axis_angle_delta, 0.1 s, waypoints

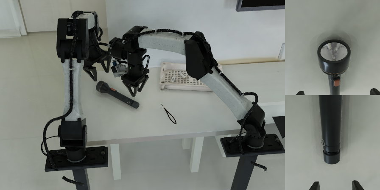R 263 84 81, -2 -1 -100, 75 -66 -1, 36. L 381 225 92, -15 -19 -97, 75 -66 1, 72. Camera -741 151 876, 77 -7 -63, -9 -100 0

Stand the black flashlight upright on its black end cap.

right position: -0.2 -0.3 0.0; rotation: -0.29 0.33 -0.90 0.5; gripper: 3.7
left position: 0.0 0.0 0.0; rotation: 0.53 0.05 -0.84 0.5; gripper: 7.2
